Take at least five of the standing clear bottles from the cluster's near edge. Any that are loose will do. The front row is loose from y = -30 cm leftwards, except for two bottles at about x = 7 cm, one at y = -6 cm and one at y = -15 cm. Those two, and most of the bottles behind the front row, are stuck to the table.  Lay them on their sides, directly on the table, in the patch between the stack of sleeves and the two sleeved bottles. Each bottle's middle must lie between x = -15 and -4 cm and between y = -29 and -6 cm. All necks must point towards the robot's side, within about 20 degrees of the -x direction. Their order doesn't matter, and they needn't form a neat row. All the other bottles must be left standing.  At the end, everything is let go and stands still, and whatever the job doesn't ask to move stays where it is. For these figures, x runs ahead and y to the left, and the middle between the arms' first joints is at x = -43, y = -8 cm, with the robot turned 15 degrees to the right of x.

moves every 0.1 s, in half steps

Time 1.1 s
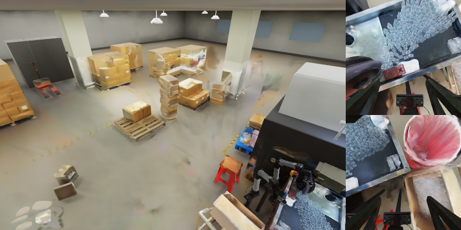C533 R785945495520588456410499457092 L891945550522590462412501453092

L497514482503494503495
L493528464506486505495
L492544446509478508490
L494552437511470509492
L499544448511468507500
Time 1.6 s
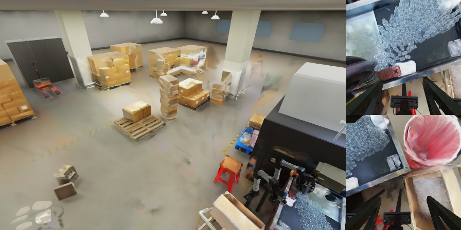C533 R785945495520588456410499457092 L888952541519593468415500447081

L499544448511466507491
L500542444508464506491
L497542434506464507495
L498540430504464507491
L499532427502462506491
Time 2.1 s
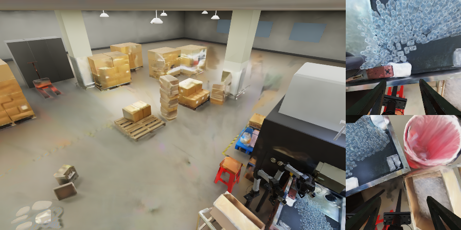C533 R785945495520588456410499457092 L886964530517597482426500433065

L498528425499464504500
L498530423500464506490
L497532421498464507491
L496532424500464508500
L493534427500464508491
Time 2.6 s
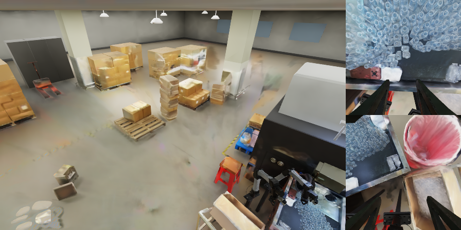C533 R785945495520588456410499457092 L884974515513599490441500419052

L490536426498466509491
L489536428499466511495
L488538426500468513491
L485540423498468513491
L484538427498470513500
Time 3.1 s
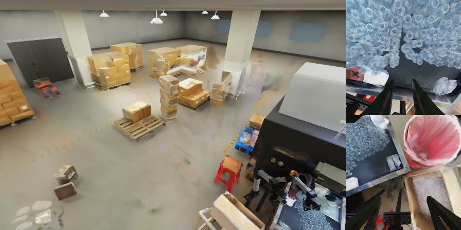C533 R785945495520588456410499457092 L882984501508600496458499409037

L484524448497478511500
L487522458497484509500
L491518463496488507500
L489522464496490507500
L488524468498494507500
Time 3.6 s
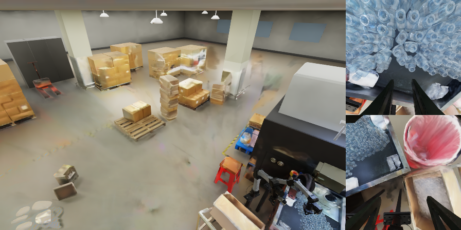C533 R785945495520588456410499457092 L881990495503600497467498406037

L489520472497496505500
L491514476497496505500
L491510478
L493510477
L491512478497498503500
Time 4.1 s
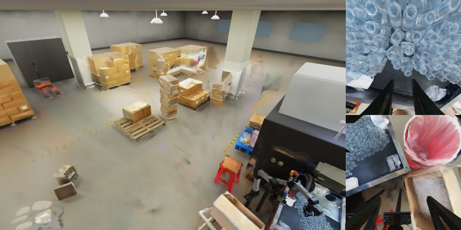C533 R785945495520588456410499457092 L881993492501600497469497405037

L492512480499498504500
L493506483
L493502485
L494498487
L495498489
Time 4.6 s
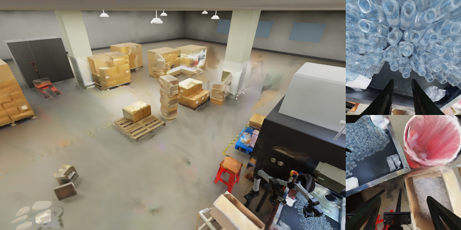C533 R785945495520588456410499457092 L880994491499600498470498405037

L495500489
L495500491
L495500491
L496500495
hold
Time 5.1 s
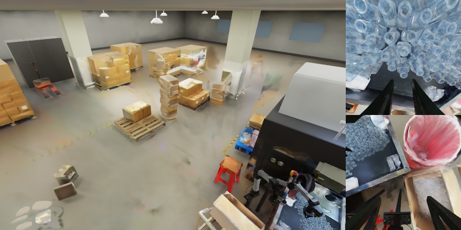C533 R785945495520588456410499457092 L880994489499600497470497405037

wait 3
L498506501
L494514502504500501500
L493522504506500500500
L495526504
L497522505
